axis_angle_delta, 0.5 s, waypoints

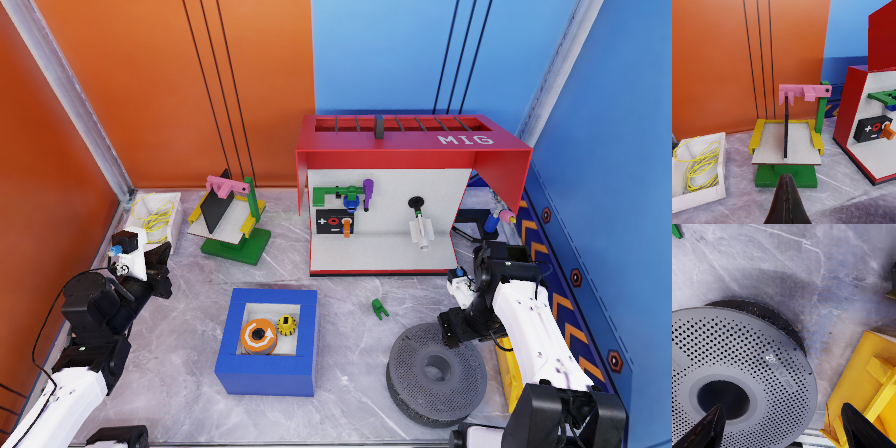R 216 -329 118, 7 1 -100, 20 -98 0, 84. L 338 268 257, 96 -26 -8, -26 -97 -1, 0. Camera -127 -58 873, 65 -1 -76, -1 -100 0

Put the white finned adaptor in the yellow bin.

right position: 9.5 2.4 1.7; rotation: 0.04 -1.00 0.07 27.1; gripper: 8.3
left position: 0.0 0.0 0.0; rotation: 0.26 -0.86 -0.43 0.1
